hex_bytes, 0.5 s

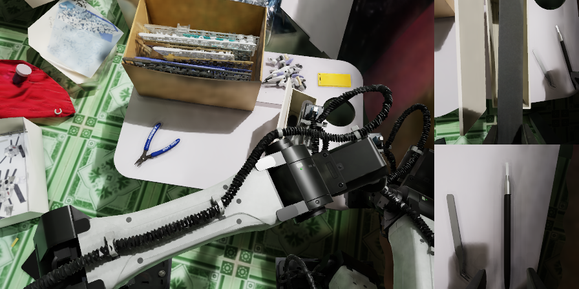R 291 678 140, -1 91 42, 100 0 2, 35. L 127 550 140, 17 91 39, 96 -6 -29, 20. Camera 729, -2 95 32, 100 2 0

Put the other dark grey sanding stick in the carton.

800800800800800800A0387387F9A88C076E7FBE66
